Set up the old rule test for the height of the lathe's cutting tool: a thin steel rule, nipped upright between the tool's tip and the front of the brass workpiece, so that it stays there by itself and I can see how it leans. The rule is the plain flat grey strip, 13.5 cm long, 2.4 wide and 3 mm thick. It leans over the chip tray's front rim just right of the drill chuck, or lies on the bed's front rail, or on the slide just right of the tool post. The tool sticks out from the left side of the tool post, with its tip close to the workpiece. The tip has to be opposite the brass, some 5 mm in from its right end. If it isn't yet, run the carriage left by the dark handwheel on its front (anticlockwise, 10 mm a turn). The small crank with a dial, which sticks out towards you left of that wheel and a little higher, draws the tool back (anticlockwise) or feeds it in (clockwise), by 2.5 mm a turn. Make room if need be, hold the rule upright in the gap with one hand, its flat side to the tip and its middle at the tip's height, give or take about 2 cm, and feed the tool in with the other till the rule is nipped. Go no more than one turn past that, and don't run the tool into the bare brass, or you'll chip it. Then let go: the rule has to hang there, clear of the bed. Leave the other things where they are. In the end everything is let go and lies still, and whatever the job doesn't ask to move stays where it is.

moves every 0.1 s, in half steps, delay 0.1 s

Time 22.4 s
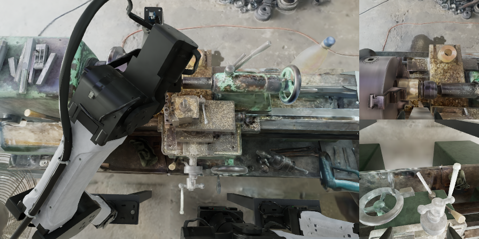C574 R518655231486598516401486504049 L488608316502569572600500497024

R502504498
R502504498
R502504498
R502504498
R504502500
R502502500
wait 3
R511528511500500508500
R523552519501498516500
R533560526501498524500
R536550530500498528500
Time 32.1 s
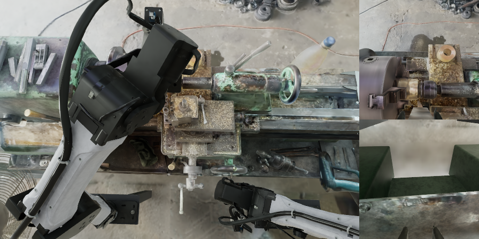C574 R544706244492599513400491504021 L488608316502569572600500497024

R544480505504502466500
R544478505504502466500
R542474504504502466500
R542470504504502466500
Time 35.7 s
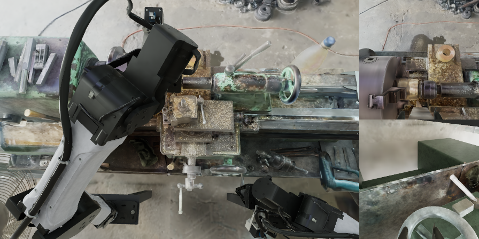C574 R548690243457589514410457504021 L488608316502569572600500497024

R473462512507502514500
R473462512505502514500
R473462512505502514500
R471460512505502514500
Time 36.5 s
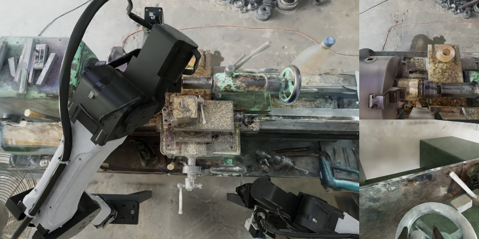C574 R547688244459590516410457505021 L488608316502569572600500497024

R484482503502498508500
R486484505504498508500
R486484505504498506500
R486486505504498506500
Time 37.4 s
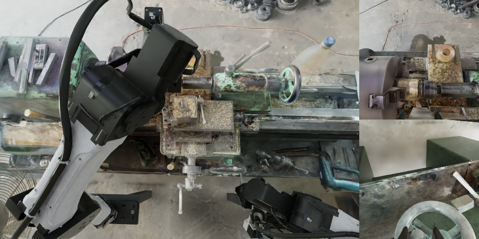C574 R547686244465593516407464506021 L488608316502569572600500497024

R472480504503496512500
R474480504503496512500
R474482502503496512500
R474482502503496512500
R476484503503496512500
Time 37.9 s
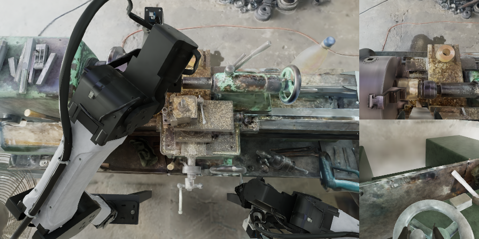C574 R546686244465592516407464506021 L488608316502569572600500497024

R476484503501496512500
R476484503501496512500
R478484503501496512500
R478486501501496510500
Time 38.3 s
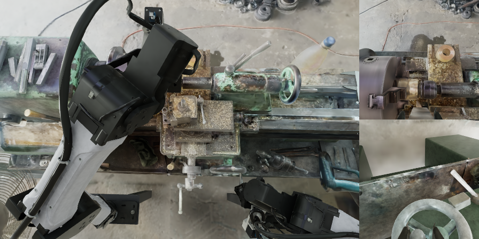C574 R546685244464592517407463506021 L488608316502569572600500497024

R480488501501496510500
R474484500502496506500
R470482500500496502500
R466482500500496498500
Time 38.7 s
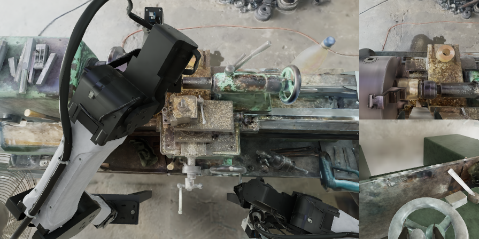C574 R545684244464592517407463506021 L488608316502569572600500497024

R466484500500496498500
R470488500500498498500
R478492499
R484496497
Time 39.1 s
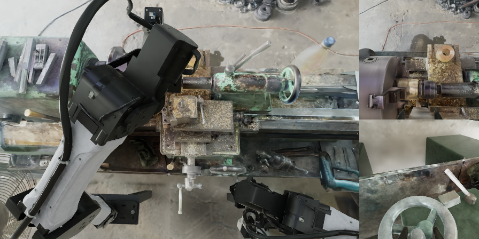C574 R541682245468593517406466504021 L488608316502569572600500497024

R490500497
R494502498
R496502498
R498504498
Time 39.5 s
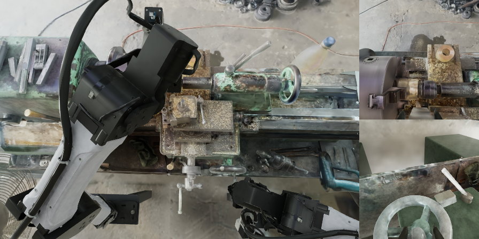C574 R540681245467593517406466505021 L488608316502569572600500497024

R498504498
R500504498
R500504496
R502504496
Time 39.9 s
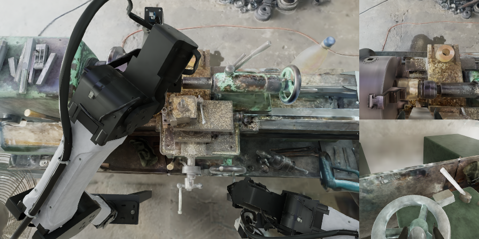C574 R539681245466592518407465504021 L488608316502569572600500497024

R502504496
R502504496
R502504496
R502504496
R502504496
R502504496
R502504496
R502504498
R502504498
R502504498
R502504498
R502504498
R502504498
R502502498
R502502498
R484502499498500492500
R466500500499500486500
R456496505501502484500
R451488511505504490500
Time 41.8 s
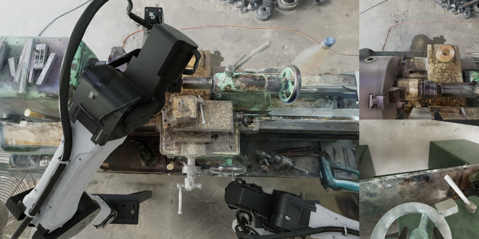C574 R537684243474595514404473503021 L488608316502569572600500497024

R449488513504504494500
R447490513506504496500
R447496513506502498500
R445498515506502500500
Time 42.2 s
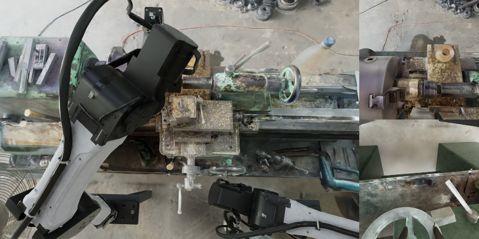C574 R532686243482598513402482504021 L488608316502569572600500497024

R447502515506502504500
R447506515508502508500
R457498514508502508500
R461498514507502510500
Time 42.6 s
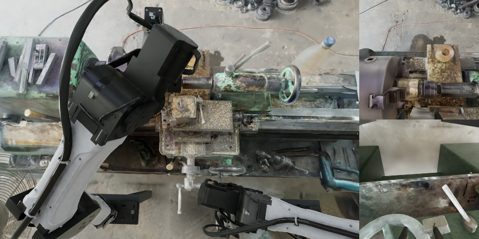C574 R528689243485598513401484504021 L488608316502569572600500497024

R463498514507502510500
R463502514507502510500
R467498512507502510500
R471498512507502510500
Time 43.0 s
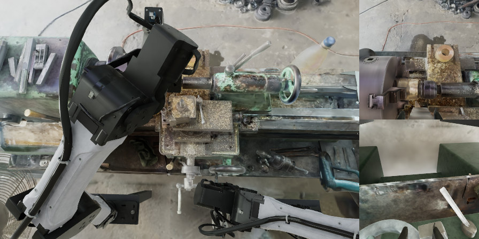C574 R526692244484598513401484504021 L488608316502569572600500497024

R473500512507502512500
R475504513507500512500
R477506511507500510500
R479502511505500510500
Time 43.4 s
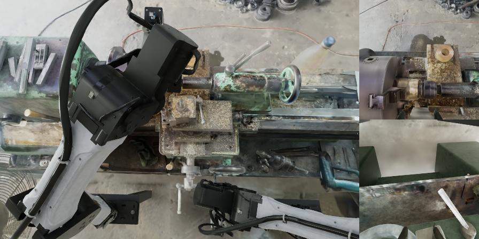C574 R525694244482597514402481505021 L488608316502569572600500497024

R481498511506500508500
R481496511506500506500
R481494509506500506500
R481494509506500506500
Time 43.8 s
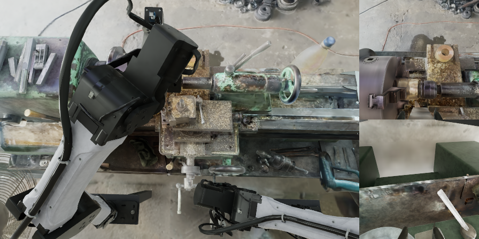C574 R524695244481597514402480505021 L488608316502569572600500497024

R483492511506500506500
R483492511506500506500
R481492511506500506500
R481492511506500506500
R487494509505500518500
R491494510506502530500
R498492508506502538500
R506488506504500540500
R512492505502500538500
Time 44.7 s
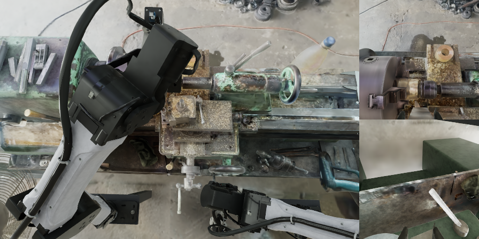C574 R523695244465592516407464504021 L488608316502569572600500497024

R520496503502500534500
R522510505503500522500
R524520505501502510500
R520524507502502504500
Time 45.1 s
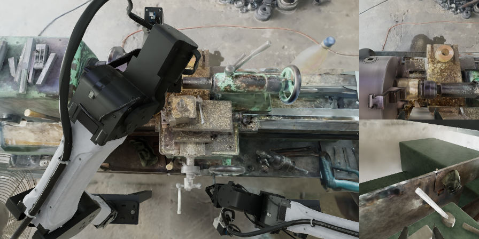C574 R522695244446583516416445503021 L488608316502569572600500497024

R522526507502504502500
R525526509
R529530510500506494500
R532534508501506490500
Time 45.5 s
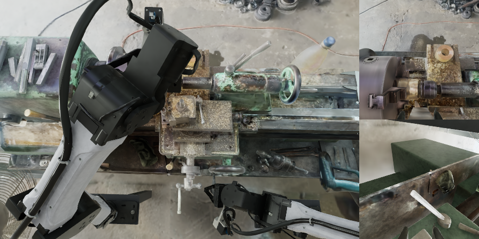C574 R521695243440579515420439502021 L488608316502569572600500497024

R532538508501506488500
R534536508501506486500
R536534508501506486500
R536530508501506486500
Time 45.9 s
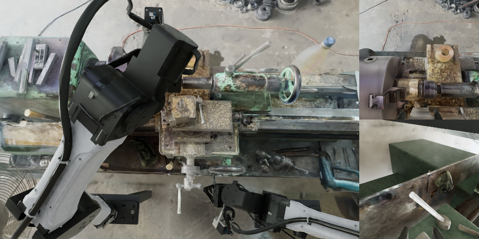C574 R521696243439578515421438501021 L488608316502569572600500497024

R536530508501508486500
R536530508501508486500
R536530508501508486500
R536530508501508486500
R536530508501508486500
R542540508501508482500
R546550507501506480500
R550552507501506478500
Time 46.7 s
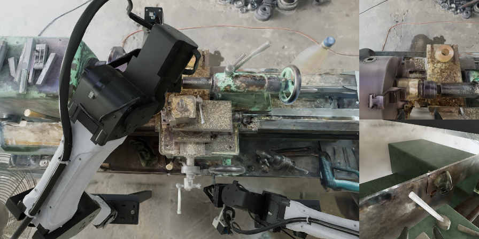C574 R521697243438577515422438501021 L488608316502569572600500497024

R550554507499508476500
R554554507500508474500
R556558505500510474500
R556554507500510474500
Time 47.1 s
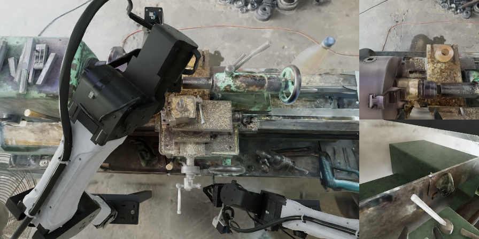C574 R521699243439578514421439499021 L488608316502569572600500497024

R558556507500510472500
R558558505500510472500
R558554507500510474500
R556548507501510476500
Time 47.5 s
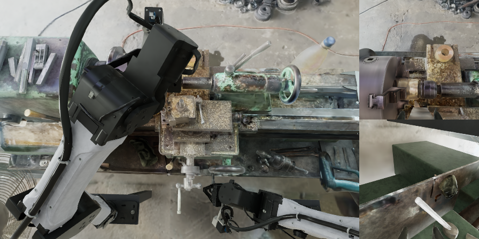C574 R521701243441580513419441499021 L488608316502569572600500497024

R556542507501510478500
R556540507501510478500
R554540507501510478500
R554540507501510478500
R556540507501510478500
R556540507501510478500
R554540507501510478500
R536516504501510484515 L498504502
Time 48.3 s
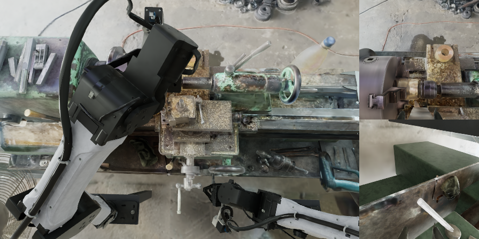C574 R521702243442580513419441499021 L488608316502569572600500497024

R516494499502510492515 L498508502
R506484500502510496507 L496510502
R510462495502510492507 L494510502
R521444489503510484507 L490504499
